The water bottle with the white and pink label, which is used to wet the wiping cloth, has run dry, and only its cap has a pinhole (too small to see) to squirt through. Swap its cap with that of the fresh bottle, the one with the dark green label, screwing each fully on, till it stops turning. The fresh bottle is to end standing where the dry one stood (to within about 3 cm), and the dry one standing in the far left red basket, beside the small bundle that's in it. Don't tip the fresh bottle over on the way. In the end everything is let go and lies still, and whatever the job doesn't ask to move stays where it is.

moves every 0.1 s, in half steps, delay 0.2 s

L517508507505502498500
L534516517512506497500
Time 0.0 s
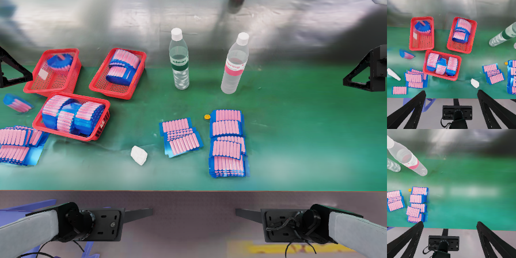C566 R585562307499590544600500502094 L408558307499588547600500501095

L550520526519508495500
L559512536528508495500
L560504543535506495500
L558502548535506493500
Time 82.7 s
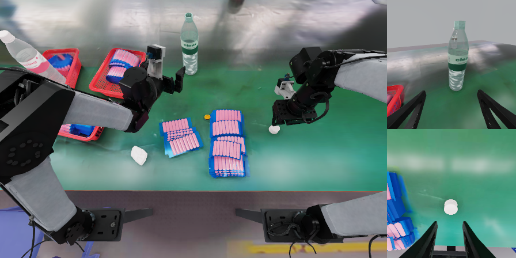C566 R571622313501600498600499504045 L480603363541511591591500459094

L520496509502508501500
L516492503502508501500
L514494502
L513496501
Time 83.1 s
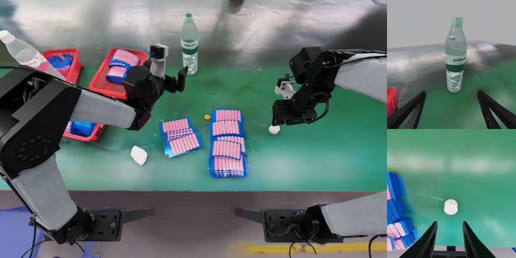C566 R571622313501600498600499504045 L482604364543511590590500457094

L511496500
L508496501
L506498500
L504500500
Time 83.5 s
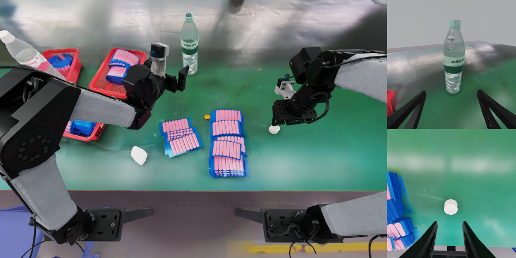C566 R571622313501600498600499504045 L483603364544511589589500455094

hold
hold
hold
R500524500500500500514 L509502515
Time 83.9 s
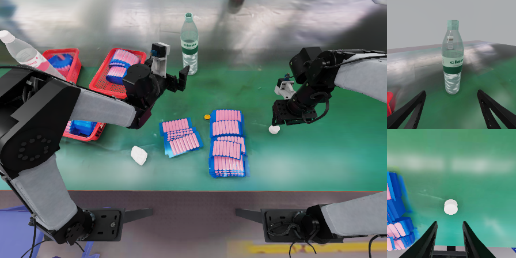C566 R571622313501600498600499504045 L483603365545511588589501454094

R502548501500500500515 L520504530
R502566501500500500509 L534508553
R500574506 L538514564
R500562511 L532516553
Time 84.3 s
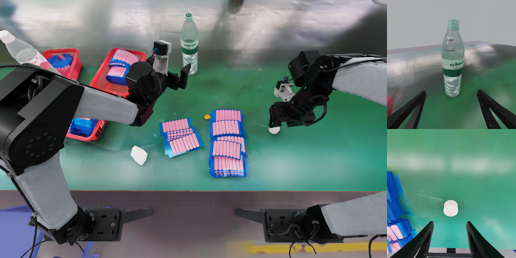C566 R571626311501600498600499504060 L486603369545510589589501454094

R499542513 L529520545
R499522513 L525520539
R500514511 L525518539
R500514504 L521518533
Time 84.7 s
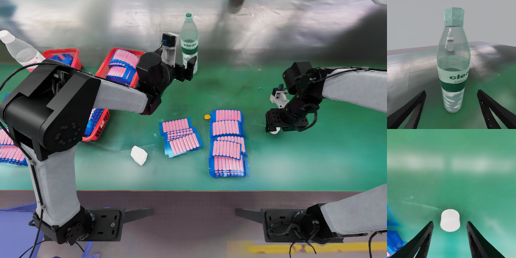C566 R571632312501600499600499504060 L491605379545510589589501454094

R500514500 L517516522
R501512498 L515514517
R501508498 L513510514
R501504498 L512510514
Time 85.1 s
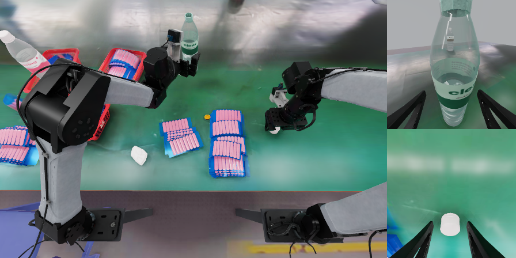C566 R571633313501600499600499504060 L493606383545510589589501454094

L512510514
L512510514
L512510514
L509508508
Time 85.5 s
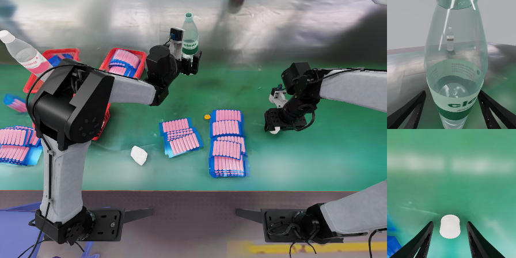C566 R571634313501600499600499504060 L494607386545511588589501454094

L507508503
L504506500
L504506500
L505504498
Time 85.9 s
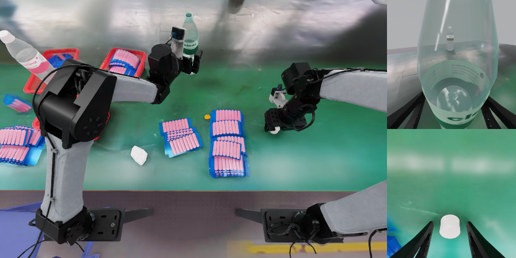C566 R571634313501600499600499504060 L495607388545511588589501454094

L505504498
L503502499
hold
hold
L497500503
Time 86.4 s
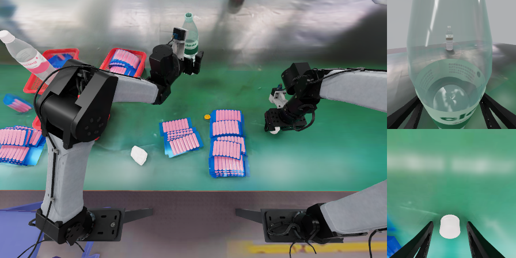C566 R571634313501600499600499504060 L496608387546511588589501454094

hold
hold
hold
hold
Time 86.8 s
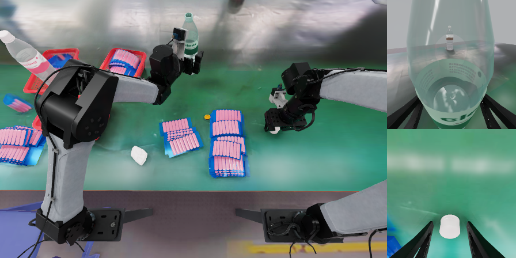C566 R571634313501600499600499504060 L496608387545511588589501454094

R498500499500500500460 L500500500501502498460
R498500499500500500460 L500498500501502498460
R498500499500500500460 L500498500501500498460
R500500500500500500471 L498498499501500498460
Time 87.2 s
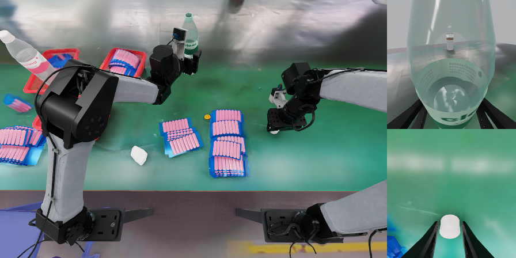C566 R571634313500600499600500504036 L496608387545511588589501454067

R500500500500500500471 L498498499501500498460
R500500500500500500471 L498498499501500498460
L498498499500500500460
L498498499500500500460
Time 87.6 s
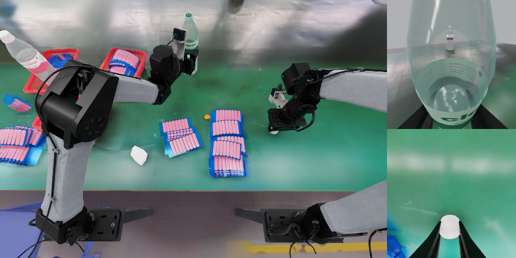C566 R571634313500600498600500504030 L496608387545511588589501454053

R500480500 L500480500
R500462500 L500462500
R501430503506500500490 L500430500
R500400511515500500490 L500400500
R499374513526500500490 L498384499
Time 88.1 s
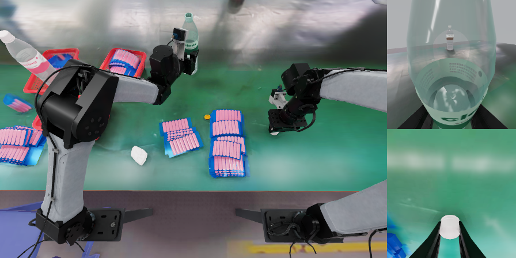C566 R571633311500600495600500504030 L496608387545512588589501454053

R500364511532500501490 L500368500506500496490
R500394506526500500490 L501368503512500492490
R501428503517500501490 L503370503517500490490
R500456504511500500490 L502370505523500488490
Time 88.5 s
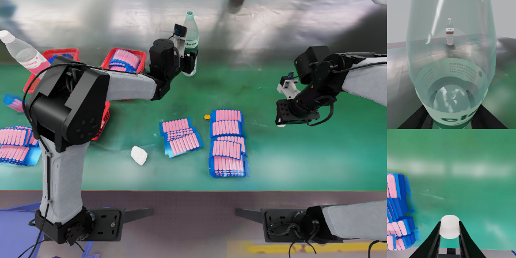C566 R571616313500600509600500504030 L496608387544523587589501454053

R500464504509500499490 L504368506525500487490
R500458511513500501490 L504368506525500487490
R499452513515500500490 L504368506525500487490
R500454515517500501490 L502372505525500487490
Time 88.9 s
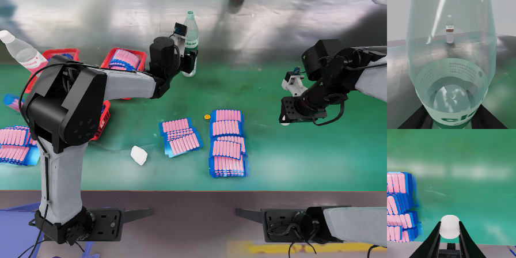C566 R571614312500600508600500504030 L496608386544524586589501454053

R500460515515500500490 L502390505523500488490
R498468514513500501490 L501424503517500490490
R498470514511500500490 L502466501509500495490
R500470515511500500490
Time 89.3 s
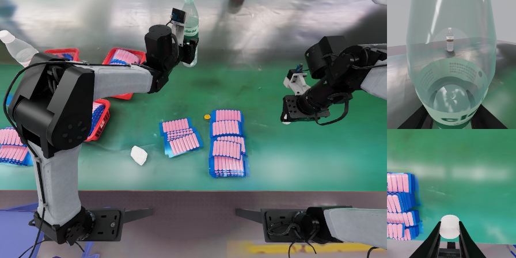C566 R571612312500599510600500504030 L496591387545513588589501454053

R500470515513500501490 L500522500
R499476513511500500490 L500522500
R499484508508500501490 L500522500
R500492504 L500520500
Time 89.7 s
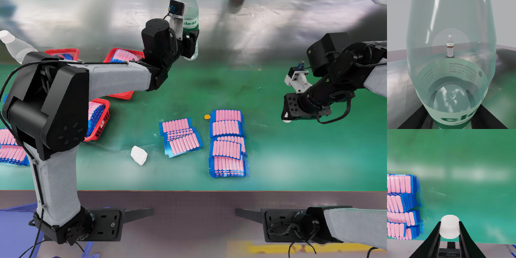C566 R571609313499599514600500504030 L496589388545510589589501455053

L500520500
L500520500
L500520500
L500520500
L500518500
R499482502503498499507 L514520482500504504507
R497466503505496498500 L528520464506508507500
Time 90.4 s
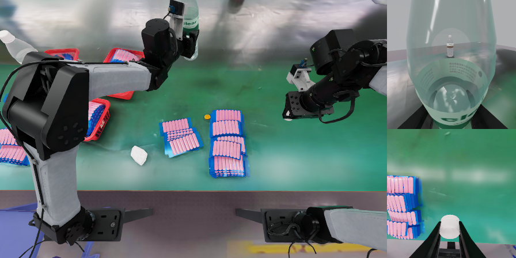C566 R571608313499599515600500504030 L496589388545510589589501455053

R494440504507492499500 L547522442509514510500
R491426501509490499500 L562510426517518511500
R493432495507492499500 L562488431521518511500
R491436490505490498500 L560466430527518507500
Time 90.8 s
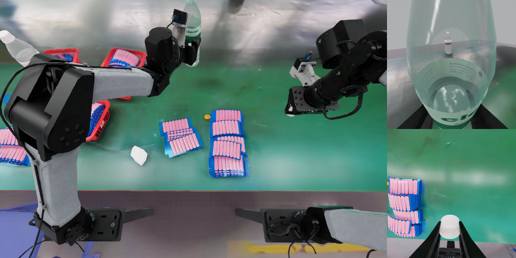C566 R571602315499598519600500505030 L499595383548513587588502452053

R490438487503490499500 L557452433530516506500
R487434490503488497500 L555446428532516507500
R484432491503488497500 L559442423534518508500
R482432492503486497500 L560436421534518506500
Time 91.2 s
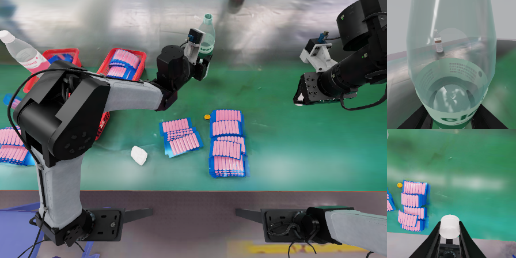C566 R571588316499596526600499509030 L510601371556513582581511443053

R482434492503488497500 L559432423537518505500
R484460491501490498500 L538430447532512501500
R476470496499488497500 L536434446530512502500
R465472500499486497500 L538438440530512502500
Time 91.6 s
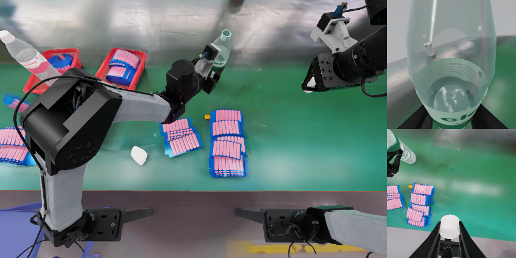C566 R568575317498594533599498514030 L520602359564510577574520436053

R457460510502484496500 L547444431531514504500
R442466519500476496500 L547452431529516504500
R431480525496470494500 L542458437529514504500
R444500520492474494500 L522460459523508501500
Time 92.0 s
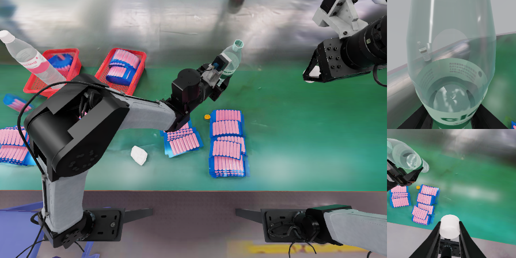C566 R563567318495593537598497522030 L527601351568507573569528433053

R439510520490474493500 L509468473520504500500
R432514521492472494500 L503478482516502498500
R429512524493472495500 L503484484512502497500
R431516525493474495500 L503494484512502498500
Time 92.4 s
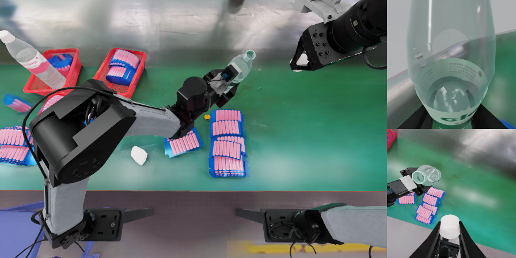C566 R553564322491593536593495535030 L530600346571503570566533432053

R442516523493480495500 L503502484509502499500
R448516521495482496500 L502510486508500501500
R454518517493484495500 L501516487506500500500
R462518512493486495500 L500518489
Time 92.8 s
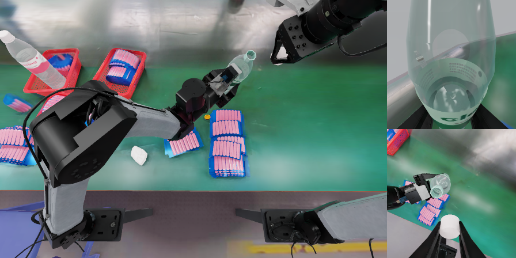C566 R544563325489593535589494545030 L531599346571500570566533433053

R467518512493488495500 L500518489
R470520509493490497500 L499514491
R472520510494490498500 L499510491
R472522510494490498500 L499508491
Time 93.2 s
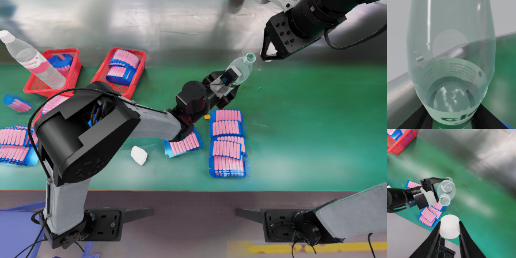C566 R539563327487593535586493551030 L531600345571500570566533433053

R472522510495490496500 L499510491
R469520511494490498500 L500510494
R475520509494492498500 L500508496
R482522507493496497500
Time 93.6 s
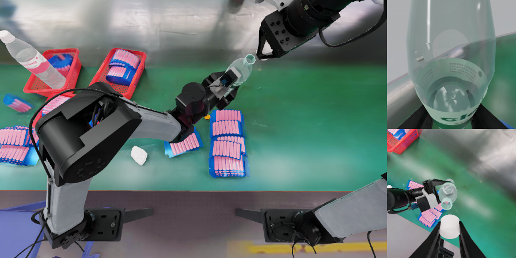C566 R537563328486593535584492553030 L531600344571499570566534433053

R485522505493496497500
R485522505493496497500
R486524503493496497500
R486524503494498498500
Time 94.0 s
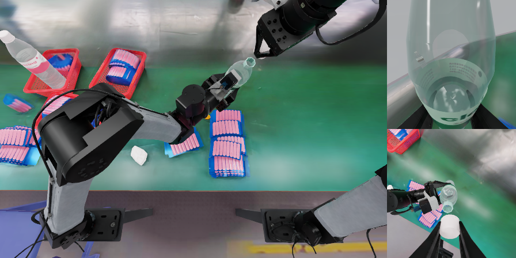C566 R537562328486593534584492554030 L531601344571499570566535433053

R488520503494498498500
R494514504
R498510504
R499504502
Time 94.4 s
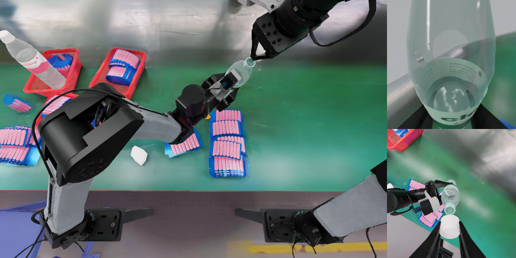C566 R535565329487594532583493556030 L531601344571499570566535433053

hold
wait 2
R498514506504500502490
R496530509506500502490
R495534513507500503490
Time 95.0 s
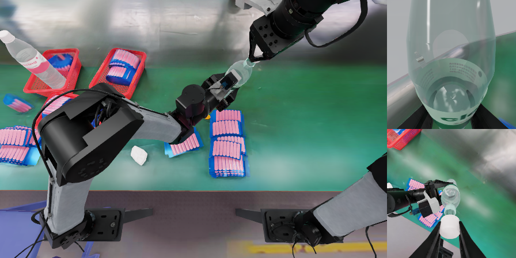C566 R535566329487594531583493556030 L531601344571499570566535433053

R492514518513500505490
R494508515511500505490 L502488501
R495508513509500504490 L502488501
R495508513509500504490 L502488501
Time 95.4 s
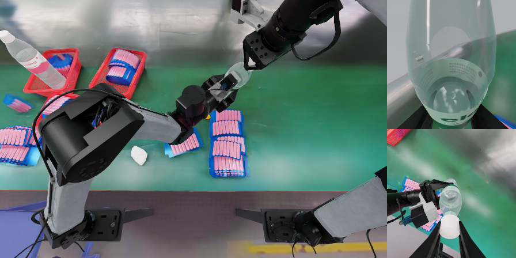C566 R534575331488595530583493556030 L531603344571500570565536433053

R495510513507500505490 L504486502
R496508509503514508490 L504486500
R497506507499528513490 L505484498
R497504503497538518490 L506480496504504495500
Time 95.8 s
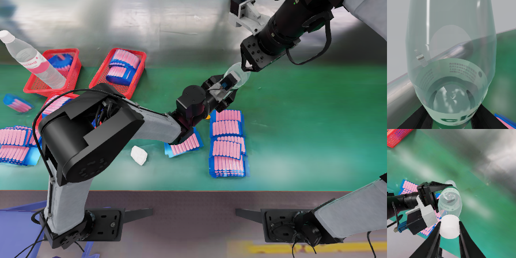C566 R533576332487594532583492555030 L530604344570502571566536434053

R497502503496544520490 L508478497504504495500
R497500503494548519490 L506480496504504495500
R497500501493548521490 L506480496504504495500
R500494500489578532490 L506480496504504495500
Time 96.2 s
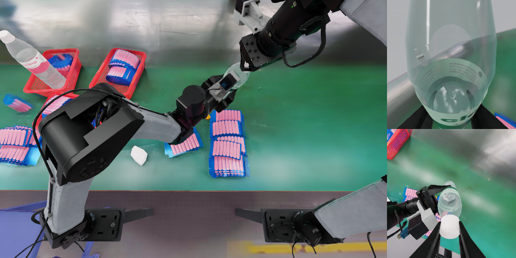C566 R533577332487593533591499541030 L530604344570502571566535434053

R501490498484608543490 L505482498503504497500
R502486496480632552490 L505482498
R502482496478644556490 L505482498
R502482496478650558490 L502484501
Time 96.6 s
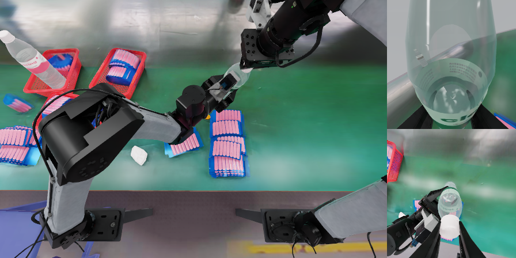C566 R533577332486594533599516496030 L530604344571502570566535433053

R501484498477652560490 L501484503
R500488500480630552490 L499490502
R500490500484610543490 L497492503
R501490503489582532490 L496494505
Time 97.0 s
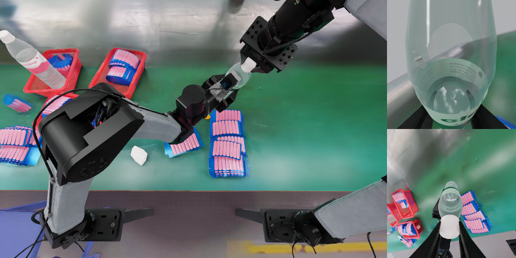C566 R533576331486594532574532440030 L531602344572500569565535432053

R501492503491568527490 L496494505
R501490509497556523490 L491492511503490499500
R498488510498546521490 L488492512503488499500
R498488510499538519490 L487490514503488499500
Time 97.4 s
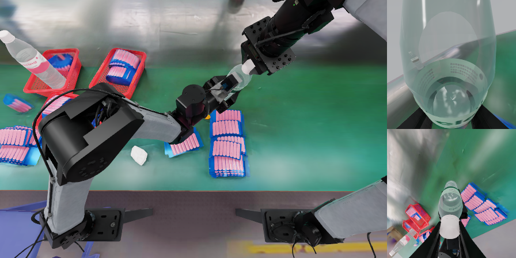C566 R533576330487594531551533420030 L532603342575501566561534429054

R498488510499534517490 L487492514503488499500
R500488511499532517490 L487492514503488499500
R500488511500530515490 L488492512503490499500
R501490509501526513490 L489494511503492499500
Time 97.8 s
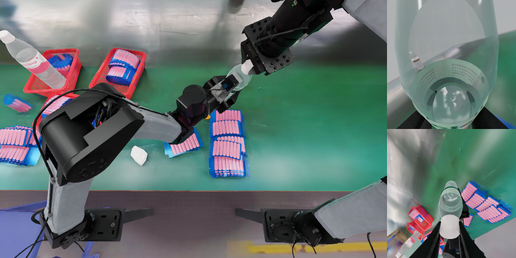C566 R532576330487594532544534417030 L532602342574501567563535430054

R501494507500522511490 L493498506
R504496506499518508490 L497502503
R507498505500514504490
R505498504501510503490 L501504498
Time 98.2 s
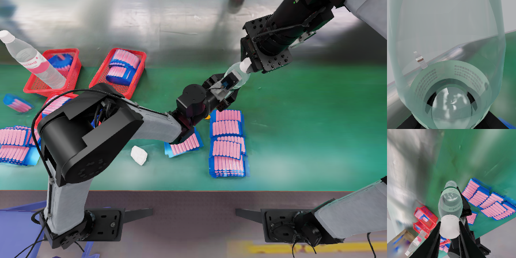C566 R531575331485593532537536414030 L531601344571499570566536433054

R505498504 L502504496
R505498504 L502504496
R506498502 L502506496
R507500503 L502504496
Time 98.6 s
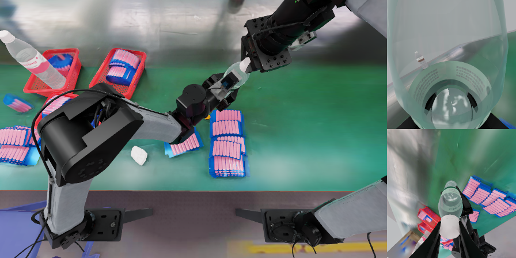C566 R531575331484593532531536412030 L531601344571499570566536434054

R506500502 L504504495
R506500502 L504504495
R506500502 L504506495
R506500502 L504506495
R506500502502498496517 L504506495
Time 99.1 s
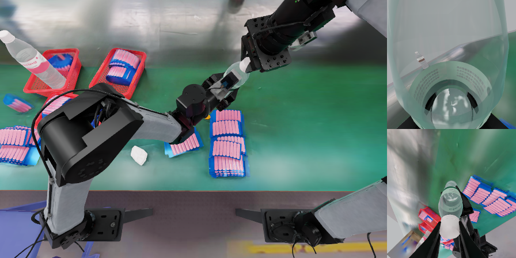C566 R531575331484593533530536412030 L531601344571499571566536434054

R506500502502498496517 L503506497
R504502500500496496512 L504508495
R493504486495488496500 L507526494492506508500
R488506482494486498500 L507536494489506511500
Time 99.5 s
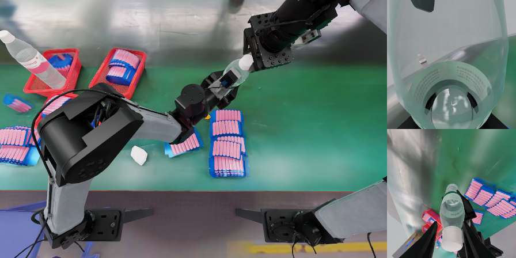C566 R533574334486592536526539412045 L530597344570493571568535436054

R490506483494488498500 L506536496489504511500
R492494479494490500500 L506536496489504511500
R495482476494492500500 L506534496489504511500
R498458473496494500500 L503528497492504509500
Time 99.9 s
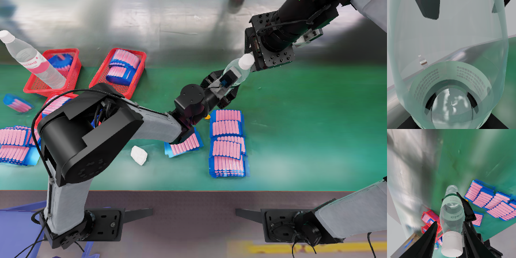C566 R534574333487593535529538412046 L530598344570494571568535436054

R503440473 L501518498495502507500
R526456470497504501500 L501508498
R549488466493510501500
R573508466491518501500 L503494512495498496500
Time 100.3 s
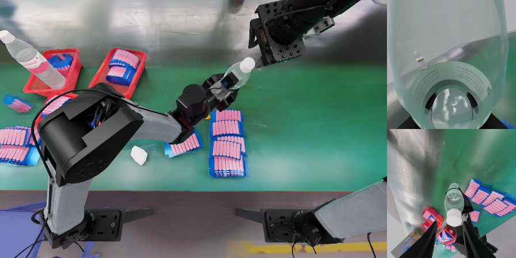C566 R535565330485592537530540413046 L531602344572500570565535433054

R588500466495524502500 L507492525490498493500
R589490468501526503500 L511488535484498491500
R557488478503516503500 L510490528488498493500
R553494481501516503500 L510496539482496492500
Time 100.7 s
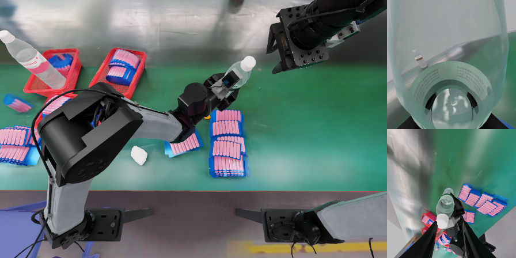C566 R547567325490593534521536409046 L533600345572501570566532432054

R556498485501516503500 L511504550475494492500
R544502488499514502500 L517502563468494489500
R526494494503508503500 L517506568466494488500
R504492500 L515532567459494489500
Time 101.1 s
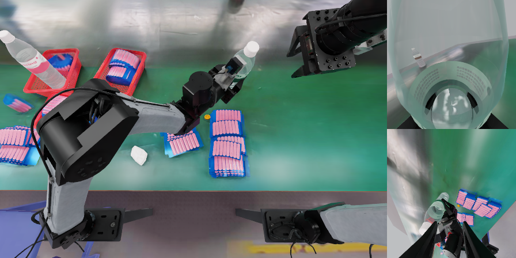C566 R557567322494594534513535407046 L535594351571501571569522431054

R497496501 L517560563454494491500
R497496501 L513594547461496499500
R497494503 L507608529471498503500
R497494503 L502610516481498505500
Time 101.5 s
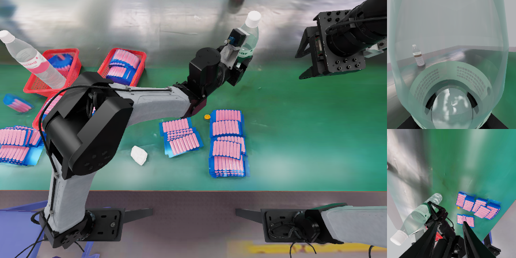C566 R558567322494593535512535407046 L538589360569503572572508431054

R497496501 L501594513487498505500
L499564513492498503500
L498544510
L498534510
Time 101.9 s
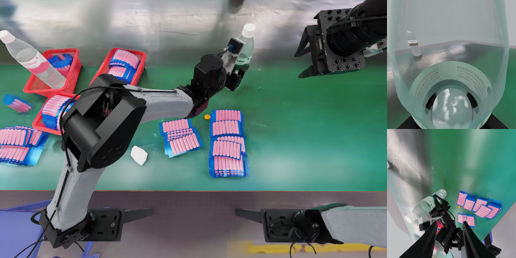C566 R557566322493593536511537408046 L539601362569512572572502430054

L498538510
L498542510
L498544510
L498540510
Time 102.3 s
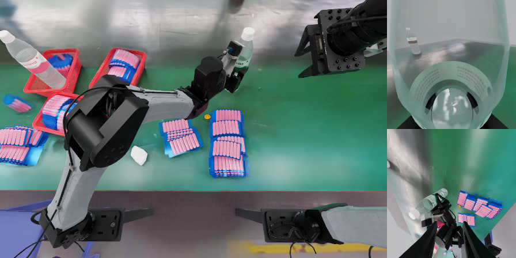C566 R557566322492593536511537408046 L539604362569513571572502430054

L498530510
L498522510
L498518510
L498516510
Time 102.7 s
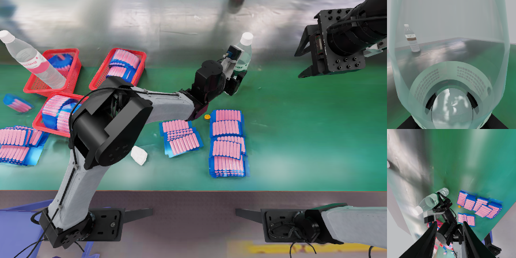C566 R557566322492593536511537408046 L539607362569515571572502430054

L496516509
L497510507
L496510505
L497510503
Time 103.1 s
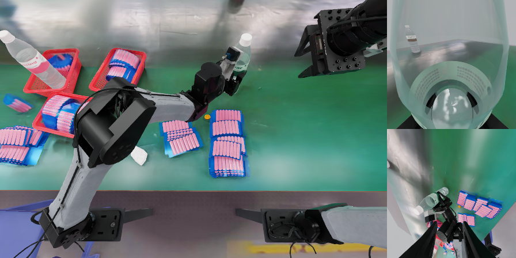C566 R557566322492593536511537408046 L539608362569512572572502431054

L497510501
L497510501
L497510501
L497510501
L497510501
L497510501
L497510501
L497508501
L497510501
L497510501499500502540
L500508500499500502540
